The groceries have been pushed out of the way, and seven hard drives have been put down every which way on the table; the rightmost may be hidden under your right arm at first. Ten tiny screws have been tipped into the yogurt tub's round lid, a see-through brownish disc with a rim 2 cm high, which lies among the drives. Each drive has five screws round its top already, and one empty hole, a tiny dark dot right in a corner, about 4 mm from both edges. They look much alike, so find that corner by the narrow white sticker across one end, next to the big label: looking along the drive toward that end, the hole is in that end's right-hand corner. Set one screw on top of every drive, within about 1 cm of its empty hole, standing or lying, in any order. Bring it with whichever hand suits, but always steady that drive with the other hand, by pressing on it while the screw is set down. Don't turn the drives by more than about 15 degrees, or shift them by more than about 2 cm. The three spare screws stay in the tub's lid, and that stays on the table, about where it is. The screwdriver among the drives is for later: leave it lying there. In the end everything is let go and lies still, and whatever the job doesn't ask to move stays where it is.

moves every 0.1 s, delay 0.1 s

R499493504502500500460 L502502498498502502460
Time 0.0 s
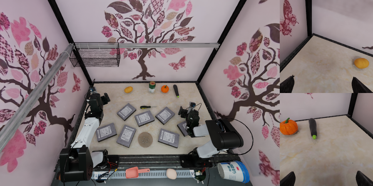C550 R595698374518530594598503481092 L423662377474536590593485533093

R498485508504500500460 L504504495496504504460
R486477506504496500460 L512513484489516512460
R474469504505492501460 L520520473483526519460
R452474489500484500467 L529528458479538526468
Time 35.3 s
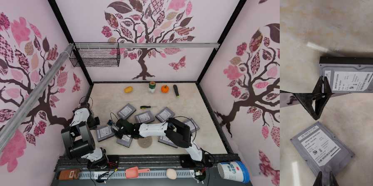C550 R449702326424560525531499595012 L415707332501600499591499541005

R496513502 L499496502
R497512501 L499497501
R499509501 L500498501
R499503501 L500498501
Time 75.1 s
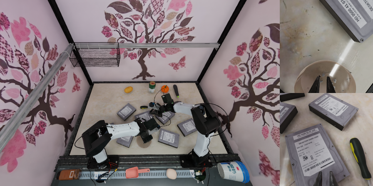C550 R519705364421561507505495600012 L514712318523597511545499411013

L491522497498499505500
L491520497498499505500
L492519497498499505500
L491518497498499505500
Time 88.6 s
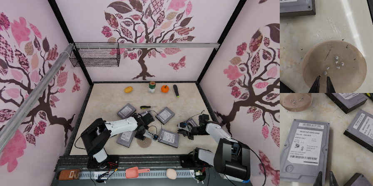C550 R569704325428566521522493597012 L509711317522597496460505408013

R493500486494500505500 L502499493496502500500
R493500487495500505500 L501500493497502500500
R495500491496500503500 L501500495
R497499495 L500500497
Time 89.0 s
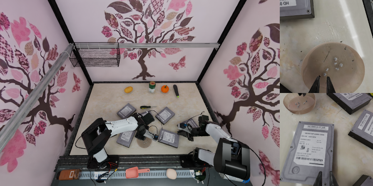C550 R568705322425564518522499597012 L509710316523597494459503409013

hold
hold
hold
hold
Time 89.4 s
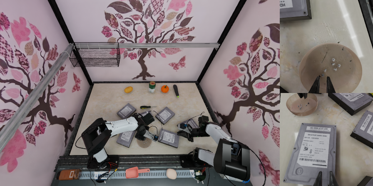C550 R567704321425563517522500597012 L509710315522597492459502409013

hold
L500504501
L500508500499500501500
L500512500
L499514500499500502500
L500514500499500502500
L499514499
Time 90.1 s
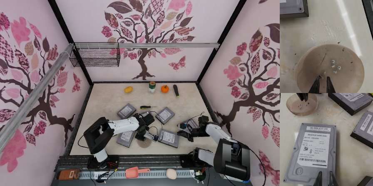C550 R567704321425563517522500597012 L509713315520597491458500409013

L498513499499500502500
L497511499
L496510498
L496509498
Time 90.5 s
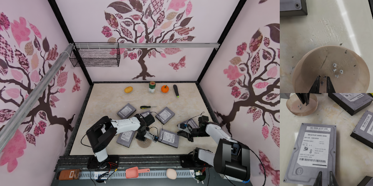C550 R567704321425563517522500597012 L510716315519598490458499409013

L495508497
L494508496
L494508496
L494507496
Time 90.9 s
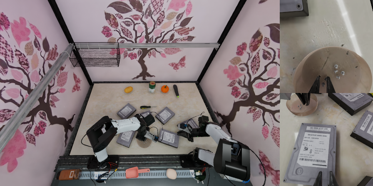C550 R567704321425563518522500597012 L510716316520598490458499409013

L494507496
L495506497
L498503499
hold
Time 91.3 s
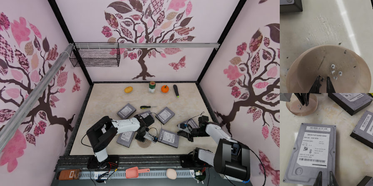C550 R567704321425563518522499597012 L509718315519598489458498409013

hold
hold
L499500500500499501488
L499500500500499501488
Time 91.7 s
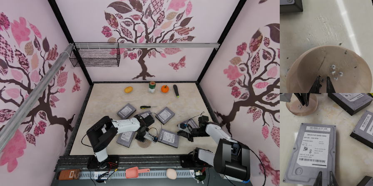C550 R567704321425563518522500597012 L509718315519598490458498409009

hold
hold
hold
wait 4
L508489506503500497497
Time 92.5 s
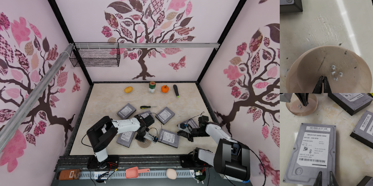C550 R567704321425563518522500597012 L509718315519598490459498409005

L516478511505500493497
L524459516508499489497
L530441521511498485497
L529435520510492485497
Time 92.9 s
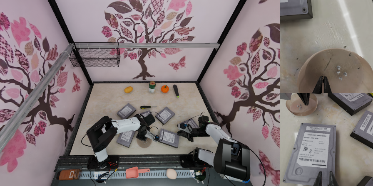C550 R567704321425563518522500597012 L512714317522597493459503409005

L525437518508485486497
L527454518504474489497
L530469520501466491497
L537479524498459489497
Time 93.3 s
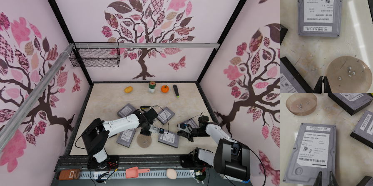C550 R567704321425563518522500597012 L521698322534594504474514404005

L543487528497455488497
L544494529496452486497
L545495529496451485497
L542496526496452484497
